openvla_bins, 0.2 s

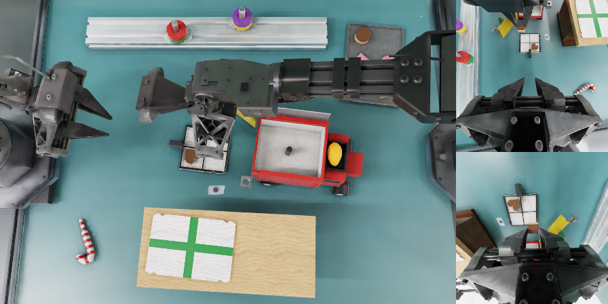R -16 -45 762, 6 23 97, 15 -96 22, 25. L -221 -48 735, 69 25 68, -13 97 -22, 26. Camera 796, -4 -23 -97

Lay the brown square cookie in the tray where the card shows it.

127 130 137 128 128 128 41 128 128 128 128 128 128 91
